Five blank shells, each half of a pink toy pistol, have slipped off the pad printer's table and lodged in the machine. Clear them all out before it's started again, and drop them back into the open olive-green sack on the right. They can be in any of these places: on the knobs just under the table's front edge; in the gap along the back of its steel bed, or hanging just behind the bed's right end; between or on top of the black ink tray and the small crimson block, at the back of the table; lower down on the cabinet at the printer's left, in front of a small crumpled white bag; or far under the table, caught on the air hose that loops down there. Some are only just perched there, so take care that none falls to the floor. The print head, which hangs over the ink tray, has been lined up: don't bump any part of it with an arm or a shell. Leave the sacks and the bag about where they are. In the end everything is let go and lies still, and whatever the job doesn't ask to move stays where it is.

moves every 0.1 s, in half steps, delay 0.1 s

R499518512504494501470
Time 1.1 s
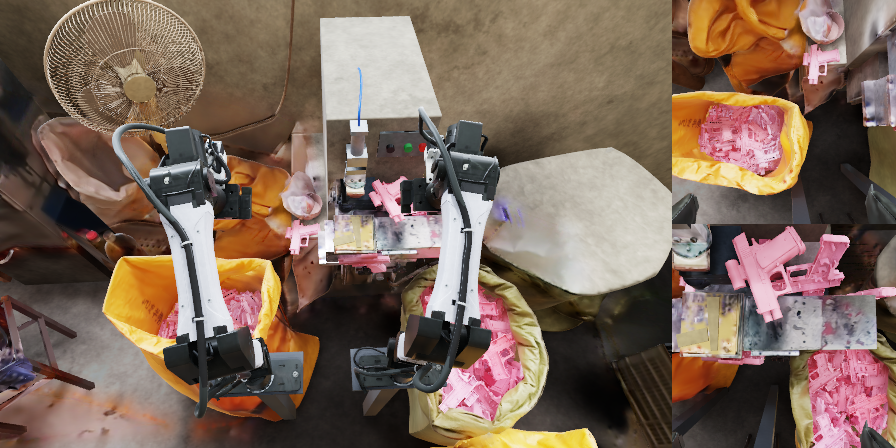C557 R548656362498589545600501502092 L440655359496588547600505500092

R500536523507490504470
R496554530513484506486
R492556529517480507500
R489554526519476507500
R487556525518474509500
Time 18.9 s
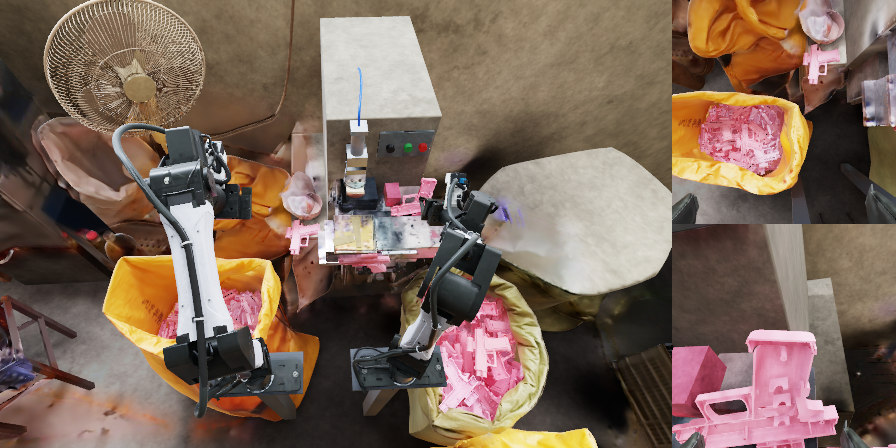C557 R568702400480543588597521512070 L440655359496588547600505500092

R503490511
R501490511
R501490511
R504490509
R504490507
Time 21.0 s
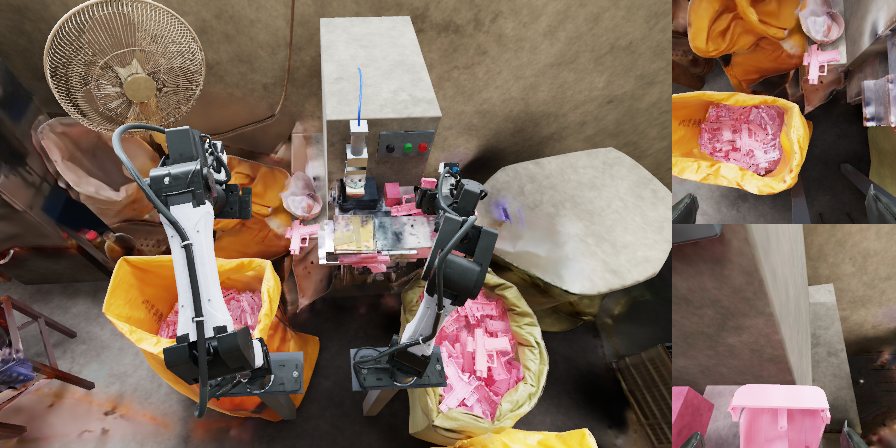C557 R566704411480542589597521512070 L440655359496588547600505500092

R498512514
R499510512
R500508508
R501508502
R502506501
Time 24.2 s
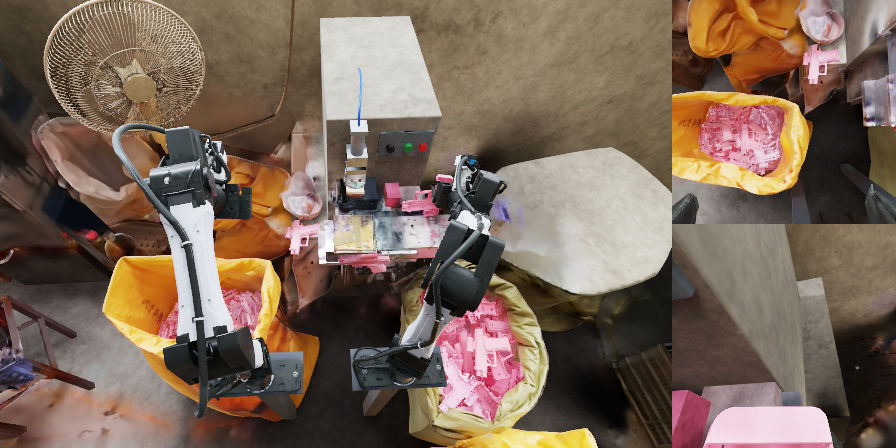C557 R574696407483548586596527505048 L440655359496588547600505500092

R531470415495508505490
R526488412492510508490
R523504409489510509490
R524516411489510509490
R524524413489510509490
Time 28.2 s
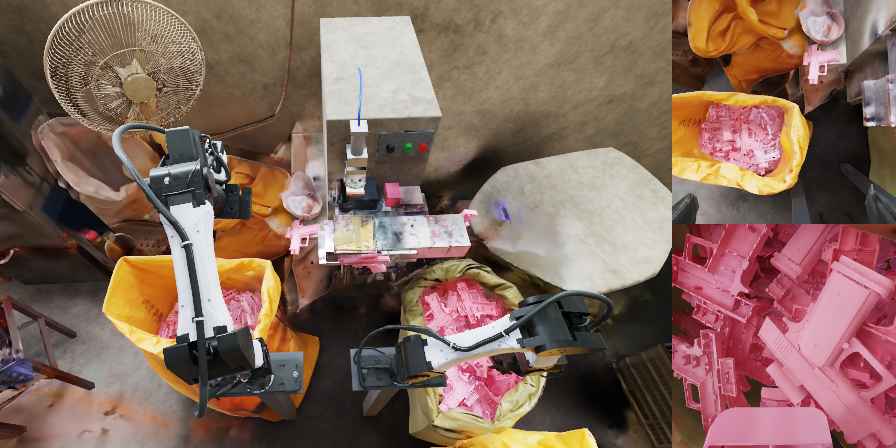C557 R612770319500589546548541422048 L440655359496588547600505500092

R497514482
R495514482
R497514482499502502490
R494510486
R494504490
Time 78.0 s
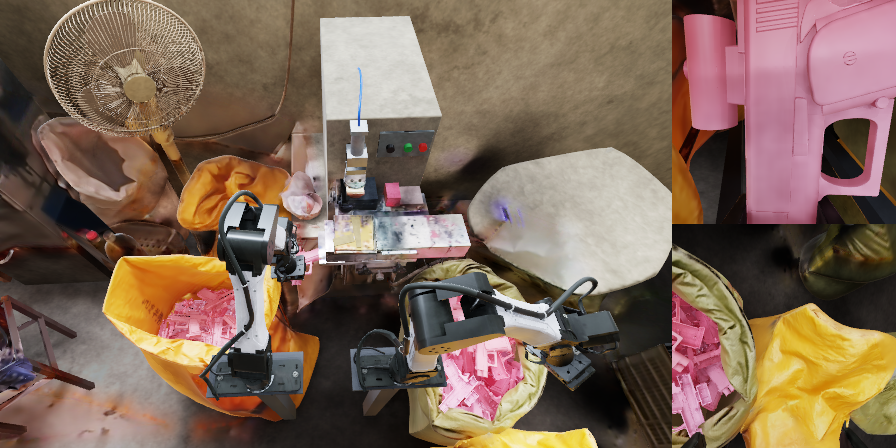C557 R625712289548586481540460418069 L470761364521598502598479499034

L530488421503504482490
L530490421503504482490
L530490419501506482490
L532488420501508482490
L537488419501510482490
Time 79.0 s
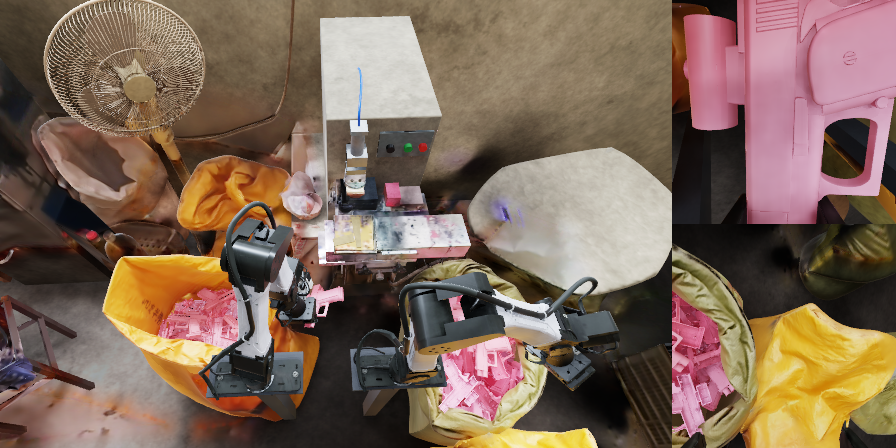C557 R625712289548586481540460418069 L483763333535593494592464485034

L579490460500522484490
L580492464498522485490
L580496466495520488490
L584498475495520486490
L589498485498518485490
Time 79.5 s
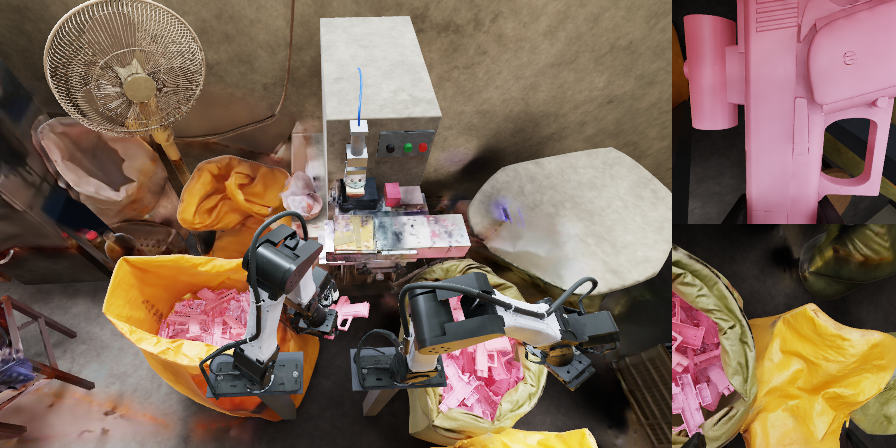C557 R625712289548586481540460418069 L498763325539591487585459467034

L588500483497518487490
L586500480497518487490
L586500480495518486490
L586500482495516486490
L588500483495516486490
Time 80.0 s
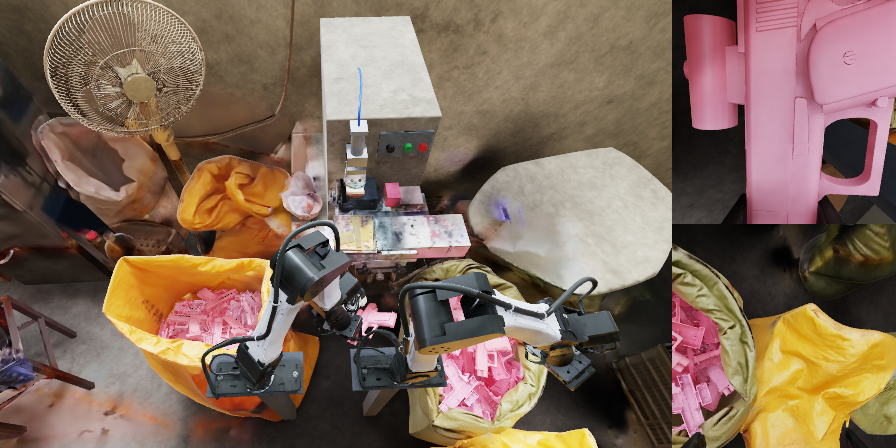C557 R625712289548586481540460418069 L516765322542589481576454455034

L586502480495516486490
L586502482495518486490
L585502484495518486490
L584502488495518486490
L584502488495516486490
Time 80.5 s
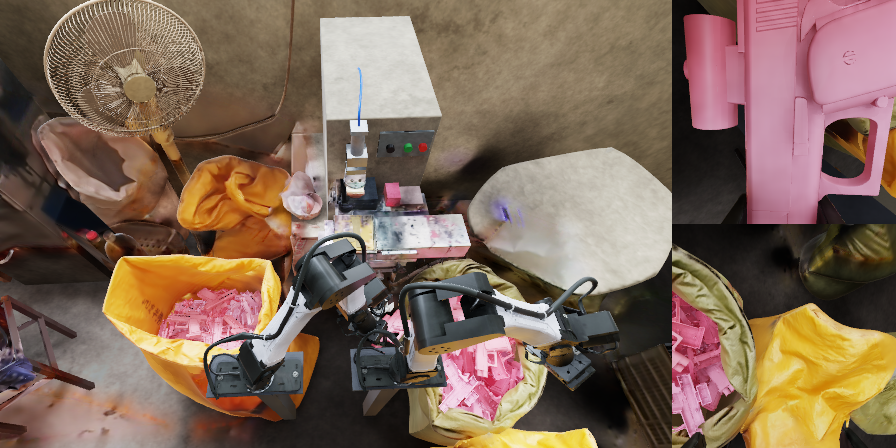C557 R625712289548586481540460418069 L534767320544586475567449446034

L583502492497516487490
L583502494497518487490
L584502496497518487490
L583502498498518485490
L584502496500520484490
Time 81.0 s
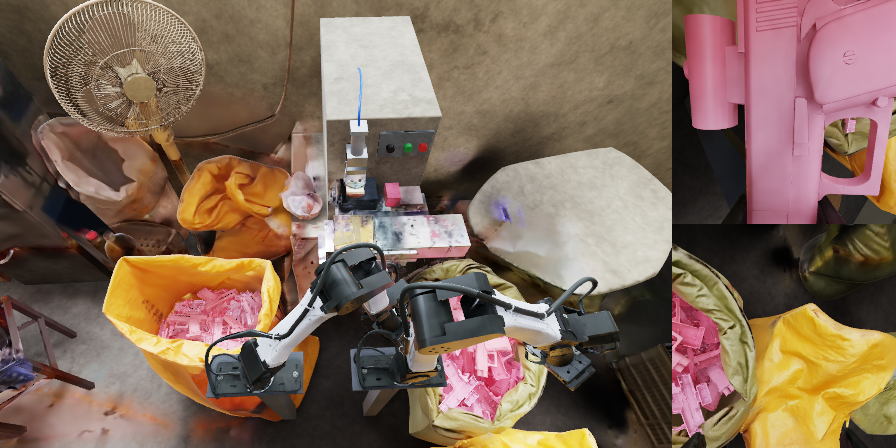C557 R625712289548586481540460418069 L552770320547583470558445440034

L584502496500520484490
L584502496500522484490
L583502494500522484490
L583504492501522482490
L580504487499522481490
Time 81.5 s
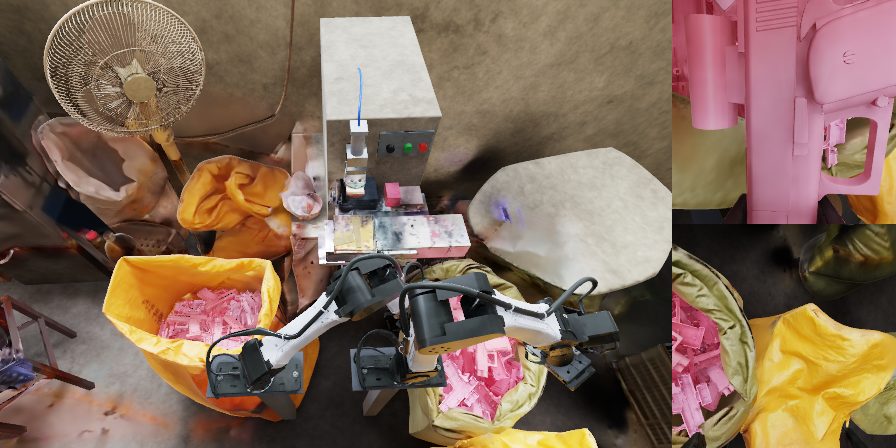C557 R625712289548586481540460418069 L570772321550580465548442434034

L556502486500518485490
L545500485499518487490
L545500485499516487490
L547500486500516485490
L537498485499514487490
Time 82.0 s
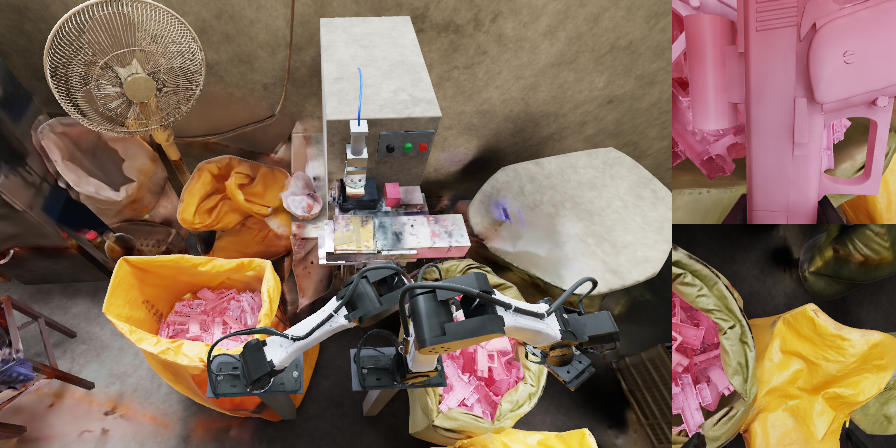C557 R625712289548586481540460418069 L582775320552577462538439430034

L529498485499514489490
L526498488498512491490
L524496488498512491490
L520496487498510491490
L520496487499510489490
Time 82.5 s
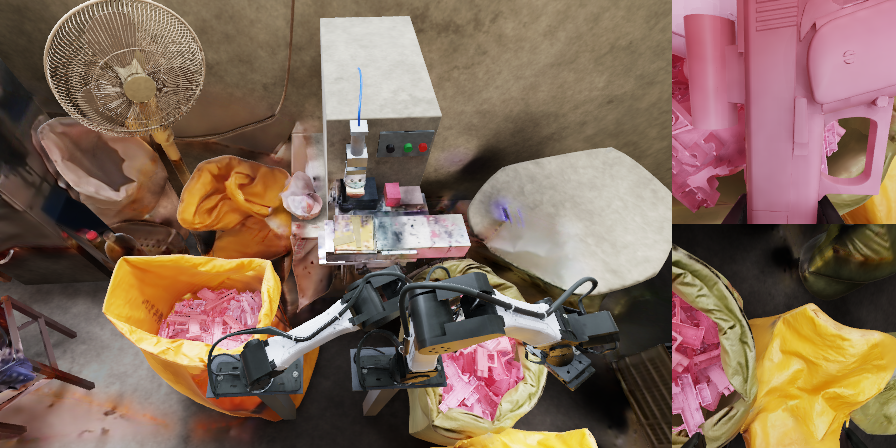C557 R625712289548586481540460418069 L587776318552575459533438429034

L520496489498510491490
L520498489498510491490
L515494492500510492490
L508494492500508492490
L506494493500508494490
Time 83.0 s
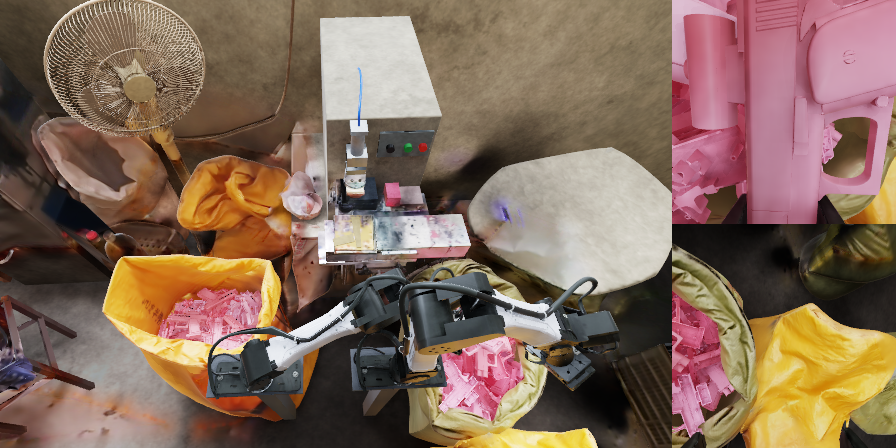C557 R625712289548586481540460418069 L590776317553574458531438428034

L505494495500508494490
L505494495500506494490
L504494495500506494490
L504496495499506496490
L503496497499504496490
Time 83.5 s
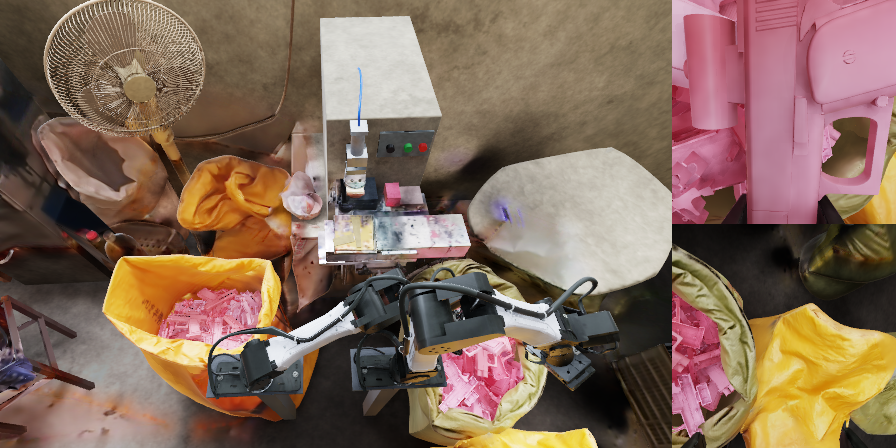C557 R625712289548586481540460418069 L591776316553573457529437428034

L502498499
hold
hold
hold
hold
L499502502500500500540
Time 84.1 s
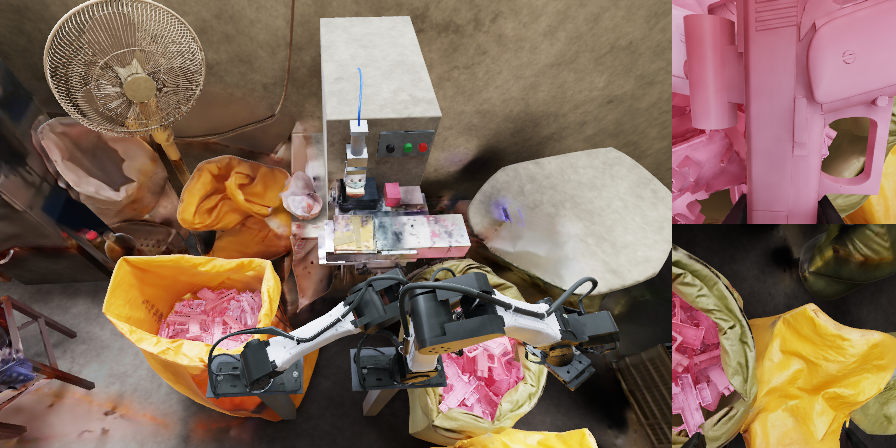C557 R625712289548586481540460418069 L591776316553572456526436427034

L498502501500500500540
L499500502500500500538
L499500502500498500509
hold
hold
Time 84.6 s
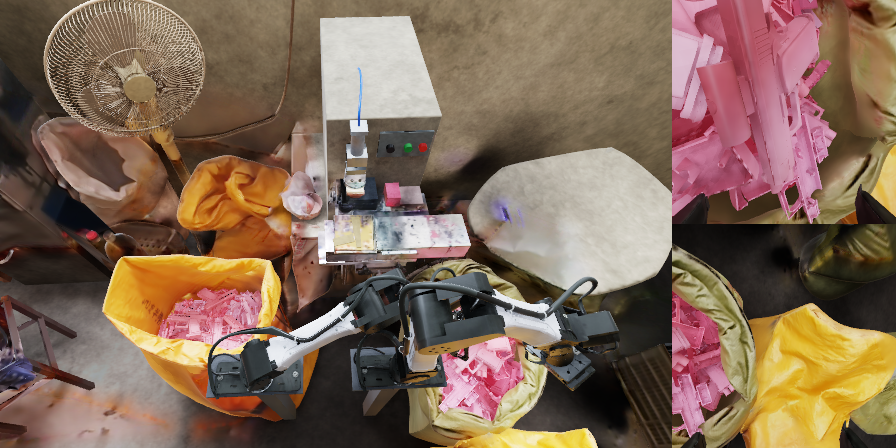C557 R625712289548586481540460418069 L592775316554572456525436427080

L496502501
L496502501
L493478511
L488454522498500501500
L491418518
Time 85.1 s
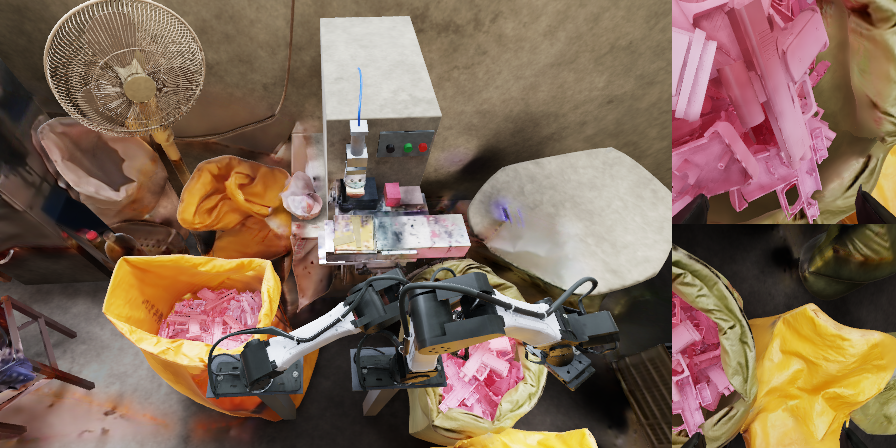C557 R625712289548586481540460418069 L591776316553572455526436428080

L503376519
L523340515505500489500
L530328504506502485500
L522348494505502489500
L509374488504500495500
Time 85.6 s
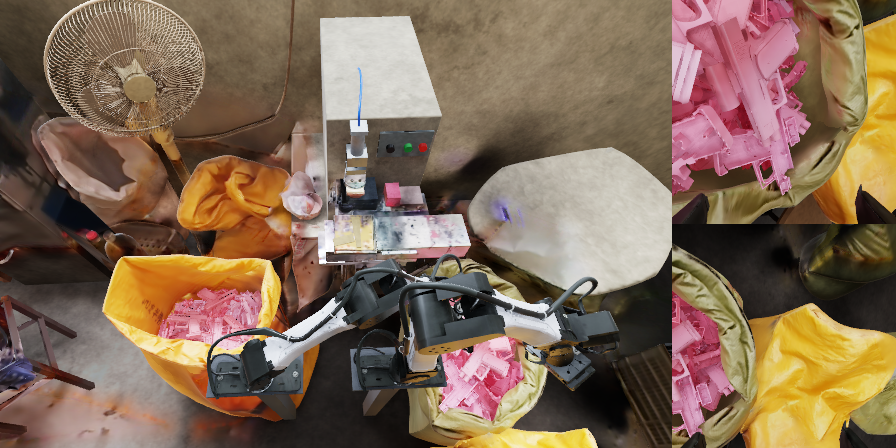C557 R625712289548586481540460418069 L590758318552573455528436428080

L504416486
L503446490
L499464496
L498470499
L499468498
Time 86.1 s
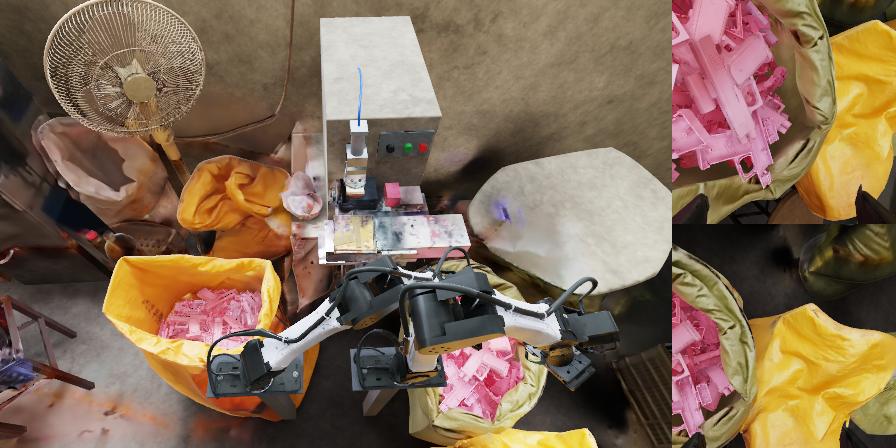C557 R625712289548586481540460418069 L591749316552572455526436428080

L500468500
L502468501
L506476502
L502488501
hold
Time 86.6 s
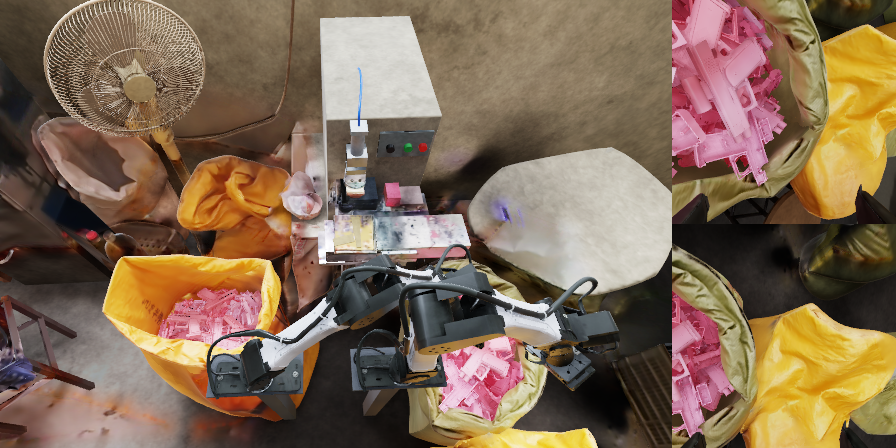C557 R625712289548586481540460418069 L592744316553572456526436428080

L498506499
L498504499
hold
hold
hold
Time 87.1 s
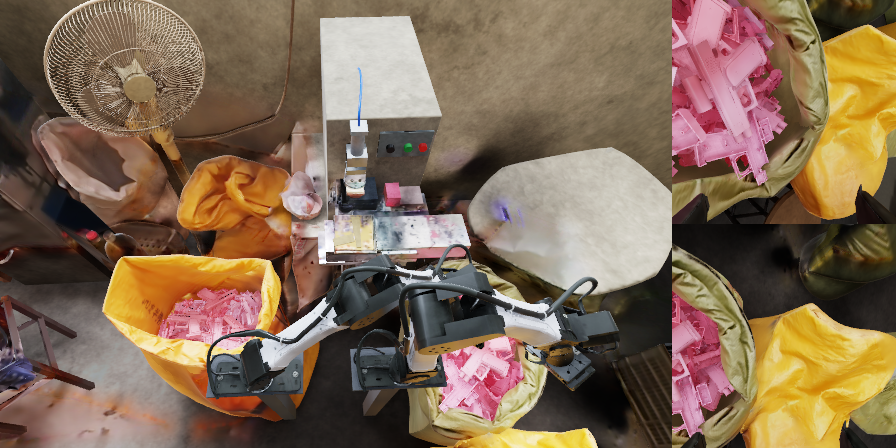C557 R625712289548586481540460418069 L592744316553572456527436428080

hold
hold
hold
hold
hold
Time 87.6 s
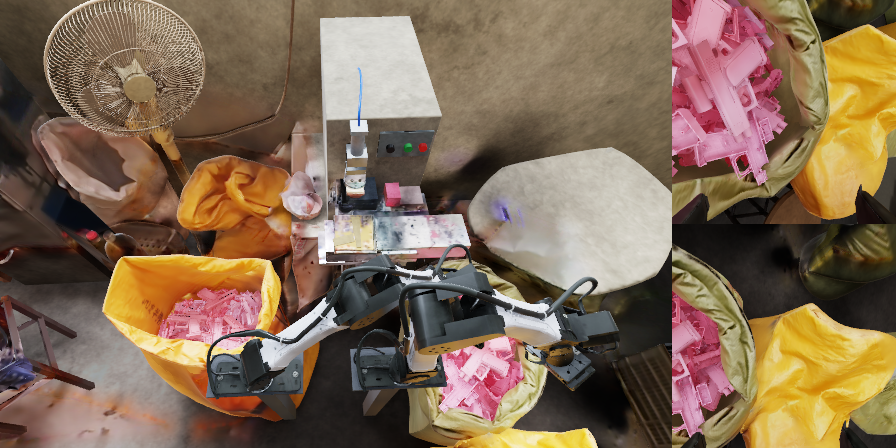C557 R625712289548586481540460418069 L591744316553572456527436428080

hold
hold
hold
hold
hold
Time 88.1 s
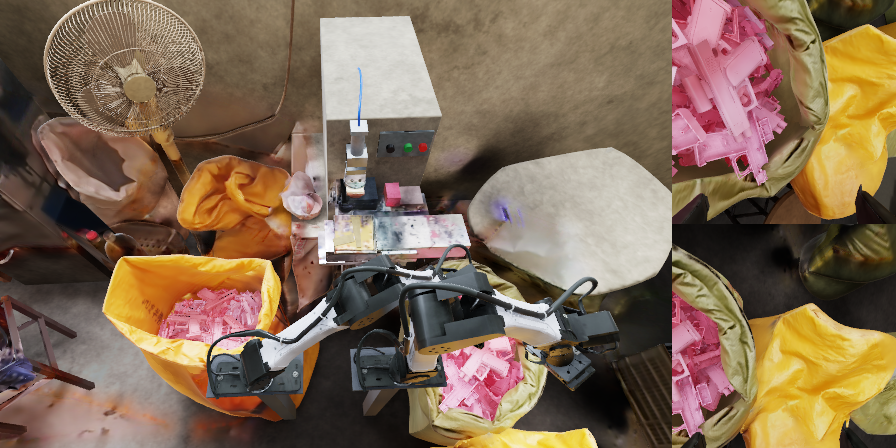C557 R625712289548586481540460418069 L591744316553572456527436428080

done
